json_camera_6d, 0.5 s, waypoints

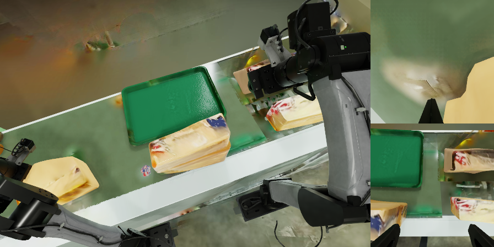R 224 -117 550, -5 -4 100, 95 -32 4, 92. L -608 185 755, -19 32 93, 95 31 9, 0. Camera 770, -9 -44 -90
{"right": {"position": [0.224, -0.117, 0.550], "rotation": [-0.321, -0.945, -0.060, 0.945, -0.324, 0.037], "gripper": 0.092}, "left": {"position": [-0.608, 0.185, 0.755], "rotation": [0.258, -0.896, 0.361, 0.948, 0.307, 0.086], "gripper": 0.000}}

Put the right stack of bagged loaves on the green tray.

{"right": {"position": [0.224, -0.117, 0.550], "rotation": [-0.321, -0.945, -0.060, 0.945, -0.324, 0.037], "gripper": 0.092}, "left": {"position": [-0.594, 0.226, 0.731], "rotation": [0.264, -0.908, 0.325, 0.951, 0.301, 0.069], "gripper": 0.000}}
